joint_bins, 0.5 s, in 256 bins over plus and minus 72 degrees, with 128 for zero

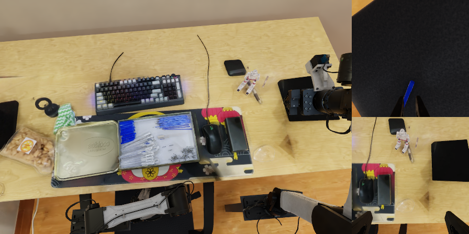R joints -12 76 97 -83 -5 -11, 276 -355 637, 47 -1 -88, 0 -100 1, 95. L joints -81 178 33 52 -17 -57, 65 210 35, 28 9 -96, -39 -90 -20, 17. Camera 9 28 1214, 39 -2 -92, -7 -100 -1

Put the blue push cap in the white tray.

128 128 128 128 128 128 255 129 131 130 129 128 128 48
